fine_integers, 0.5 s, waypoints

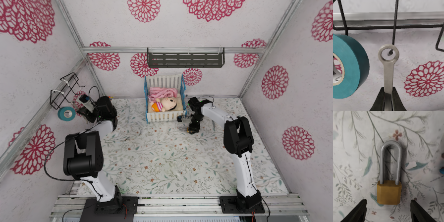R 423 -107 33, 2 16 -99, 99 -17 -1, 65. L 397 524 261, 10 99 0, 99 -10 -3, 11. Camera -57 52 804, 64 1 -77, 0 -100 -1
42271,-10715,3298,-23154,-19516,-1737,6487,39707,52437,26114,-13003,-11381,-12645,1064

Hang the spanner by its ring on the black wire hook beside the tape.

42498,-10490,2190,-23075,-19609,-1970,6530,40138,53819,25605,-12961,-11436,-12796,0
